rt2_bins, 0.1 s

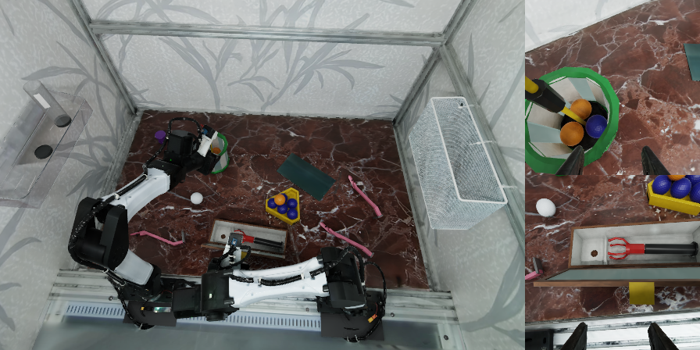R 57 52 167, 63 3 -77, -10 -99 -12, 45. L 422 161 152, 69 -37 -63, -50 -87 -3, 46. Camera -139 -43 972, 51 3 -86, 6 -100 0

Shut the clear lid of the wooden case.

0 128 128 128 128 128 128 126 130 132 129 126 126 132 129
